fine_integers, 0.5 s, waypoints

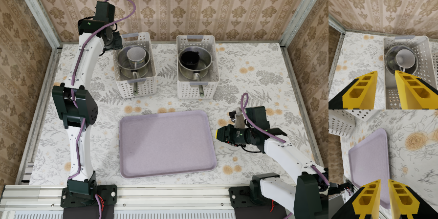R 212 -182 62, 31 60 -74, 2 -78 -63, 15. L 543 244 215, 56 7 -83, 15 -99 2, 36. Camera -161 28 956, 48 0 -88, 0 -100 0
21244,-18191,6198,-24334,1158,-3956,1484,54327,24362,21500,-29704,-2316,-9141,3554

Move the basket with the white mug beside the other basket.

21578,-18001,6644,-23931,692,-4594,1466,54269,24349,21716,-29720,-2297,-9185,3632
